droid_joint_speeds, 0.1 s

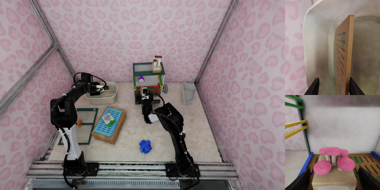R joints 32 128 62 67 28 0, 518 -73 123, 100 7 1, 7 -100 0, 82. L joints 3 120 97 -28 14 88, 552 289 110, 60 -21 -77, -80 -7 -60, 49. Camera -145 -62 880, 64 0 -77, 1 -100 0

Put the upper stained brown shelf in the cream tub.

[0.00, 0.00, 0.00, 0.00, 0.00, 0.00, 0.11, 0.01, -0.17, -0.10, 0.01, 0.03, 0.03, 0.46]
